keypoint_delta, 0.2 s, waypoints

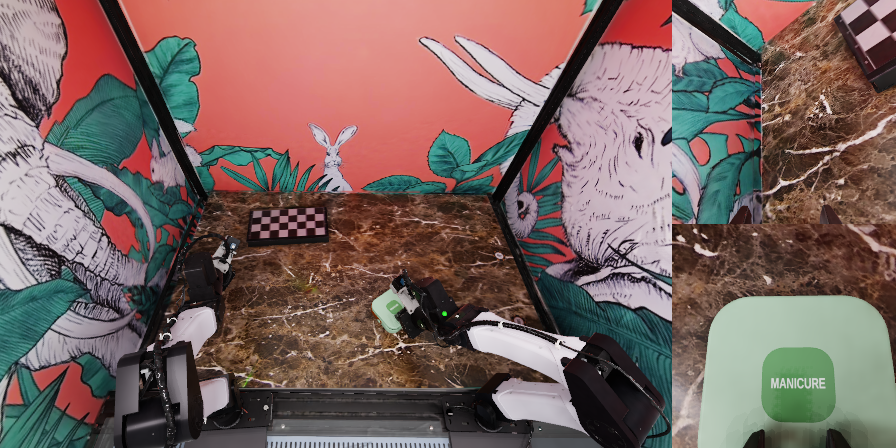R 190 828 354, -32 83 45, 82 0 58, 29. L -337 742 477, -27 44 86, 76 64 -8, 34. Camera 880, 0 78 63, 100 -1 0

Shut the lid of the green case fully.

R500508499498500501506499505 L500500500504503500497497500
